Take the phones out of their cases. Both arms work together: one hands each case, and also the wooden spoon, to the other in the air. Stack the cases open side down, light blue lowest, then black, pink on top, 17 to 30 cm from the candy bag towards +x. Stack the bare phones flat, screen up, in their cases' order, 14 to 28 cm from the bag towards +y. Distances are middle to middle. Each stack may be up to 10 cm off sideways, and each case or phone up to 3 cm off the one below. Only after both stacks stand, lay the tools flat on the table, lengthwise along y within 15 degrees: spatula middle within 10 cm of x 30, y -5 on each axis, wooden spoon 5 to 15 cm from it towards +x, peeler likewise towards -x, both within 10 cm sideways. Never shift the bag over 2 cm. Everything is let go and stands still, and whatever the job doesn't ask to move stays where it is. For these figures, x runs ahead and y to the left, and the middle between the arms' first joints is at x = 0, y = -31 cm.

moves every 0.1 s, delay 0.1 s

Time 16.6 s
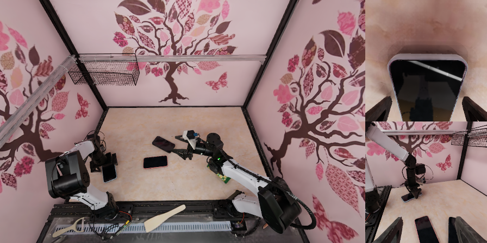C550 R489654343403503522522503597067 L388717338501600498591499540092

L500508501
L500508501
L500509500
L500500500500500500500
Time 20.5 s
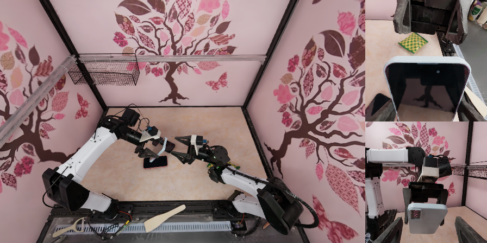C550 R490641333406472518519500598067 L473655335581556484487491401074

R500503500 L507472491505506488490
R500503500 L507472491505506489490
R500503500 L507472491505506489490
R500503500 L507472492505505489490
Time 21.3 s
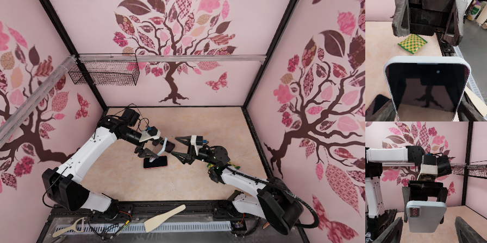C550 R490641333406472518519501598067 L473654334581556484486492401074

L507474492505505489490
L507474492505505489490
L507474492505505489490
L507474492505505489490
L507475493504505489490
L506480494503504491490
L505488496501503494490
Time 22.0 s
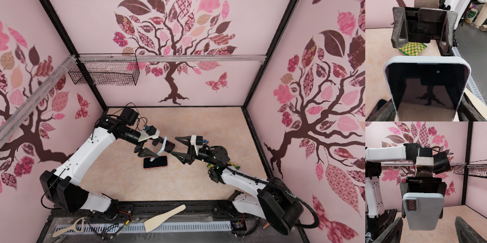C550 R490641333406473519519501598067 L474650333584552484483496402074

L504493498500502496490
L503495498500501497490
L503495499500501497490
L503495499500501497490
L503495499500501497490
R498499501 L502497499
R496499502 L501498499500501499490
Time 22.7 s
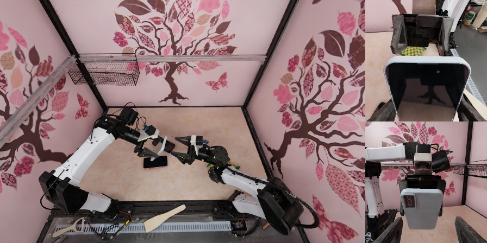C550 R490641333406473519519501598067 L474649333585551483482497402074

R491498505499500500500
R486497509498500500500
R480495513497501500500
R478490514497501500500
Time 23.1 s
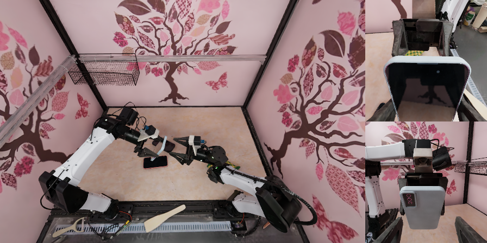C550 R487643334405474518518503598067 L475649333585550483482498402074

R479488513
R481489512
R486492510
R488492507
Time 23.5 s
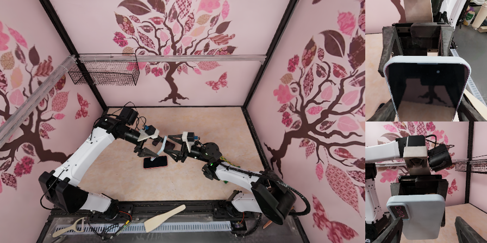C550 R481641336405475519518506598067 L475648333585550483482498402074

R489490505
R489489505503500502500
R489489505503500502500
R488489505504500502500
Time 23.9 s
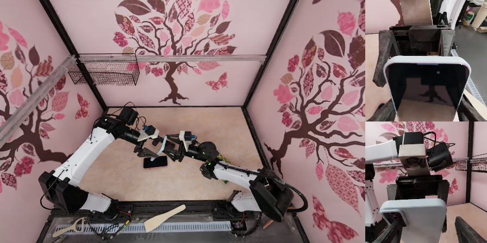C550 R479641337405476519518508598067 L474648333585550483482498402074

R487486504504500502500
R487485503504500502500 L502501500
R488485503504501502500 L503501499
R491488503504501502500 L503501500
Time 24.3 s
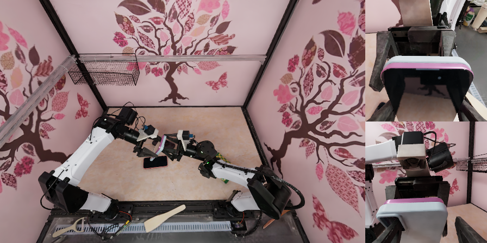C550 R476640337405475519517508598067 L474648332585550483482497402074

R494492504504501501500 L502501502
R495493504504501501500 L501501502
R495493504504501501500 L501501502
R496493504503501501500 L501501502
R496493504504501501500 L501501502
R496493504504501501500 L501501502
R496493504504501501500 L501501502
R496493504504501501500 L501501502
R496493504504501501500 L501501502
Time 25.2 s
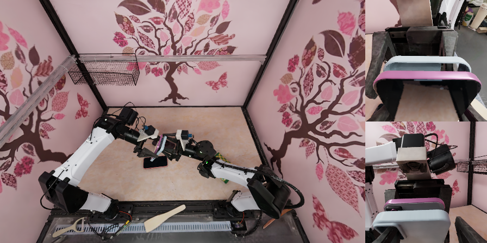C550 R475639337405474519517507598067 L474648332585550482481497402074

R496495503503501501500 L501501502
R498497502
R499498501
hold
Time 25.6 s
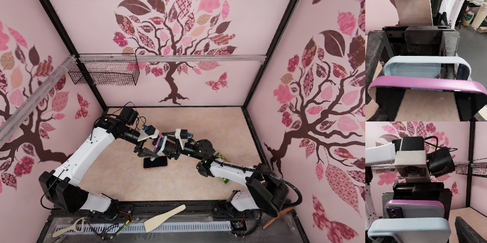C550 R474638338405473519518505598067 L475648333585550483481498402074

hold
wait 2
R500499500500500500460
R500499499500500500460
R501500502500501500460 L499501498
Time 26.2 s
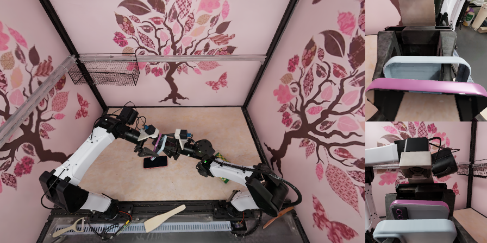C550 R474638337405473518517505598050 L475648333585550483481498402074

R501500502500501500460 L499501498
R501500502500501500460 L499501498
R501500502500501500460 L499501498
R501500502 L499501498
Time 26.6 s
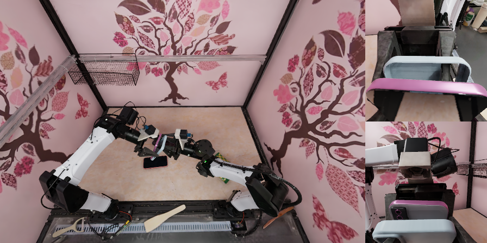C550 R474638337405473518517505598049 L475648333585550483481498402074

R501500502 L499501498
R501500502 L500501498499500501514
R501500502 L499501498499500501514
L499501498499500501512
R502495500 L498501500
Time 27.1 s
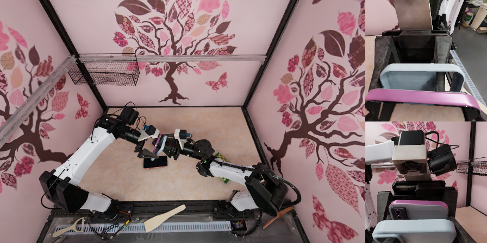C550 R474639338405475519518505598049 L475648332585549482480498402087

R502493499 L498501501
R502493498 L497502501
R502494498 L495501502
R502493498 L492500503
R502494498 L489500504499500501500
R502494499 L488500504499502501500
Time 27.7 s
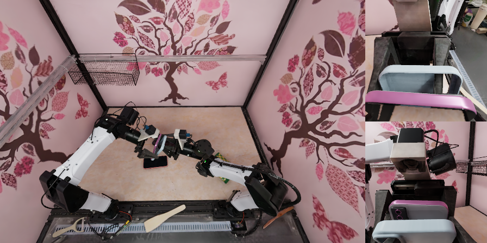C550 R474639338405475519519505598049 L475648332585549482480497402087

R502494498 L487501505
R502493498 L490504503
R502493497 L490506501499501502500
R503492498 L490505501499501503500
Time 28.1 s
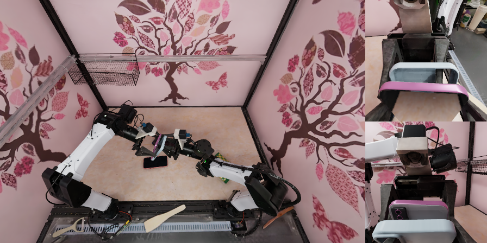C550 R474640338405476520519506598049 L473646334585548480479497402087

R503492498502499502490 L491505502
R503492497502499502490 L493506503
R502491496502499503490 L494507501498500502500
R502490495502498503490 L494507502
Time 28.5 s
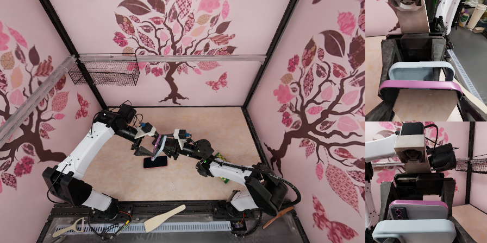C550 R473640338405476520519506598049 L472646333585548479477498403087

R502490496502499503490 L495507502
R503490496502499503490 L495507503498499503500
R502490496503499503490 L495507503498499503500
R503490497503499503490 L495507503498499503500
R503490497503499503490 L495506502
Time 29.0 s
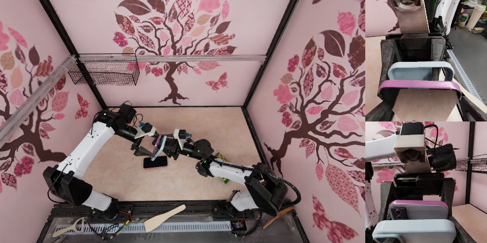C550 R473640338405476520519506598049 L472646333585548479477497403087

R503490496502499503490 L495506502
R502490496502499503490 L495506502
R502490496502499503490 L495506502
R503490496503499503490 L495506503
R503490497503499503490 L495506502
R503490497503499503490 L495507502
R503489496503499503490 L495507502
R502490496503499503490 L495507502
R502490496503499503490 L495507502
R503489496503499503490 L495507502
R503489496502499503490 L495507502
R503490496502499503490 L495507503
R503489496503499503490 L496506502
R503489496503499504490 L497505501
